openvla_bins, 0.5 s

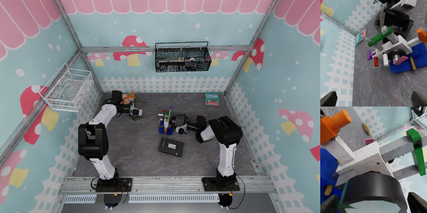R 102 106 930, -92 -25 31, 11 -91 -40, 90. L -105 22 850, 91 7 40, -13 99 11, 93. Camera 876, 0 -63 -78

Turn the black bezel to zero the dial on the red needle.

128 129 129 127 128 128 164 128 128 128 128 128 128 254
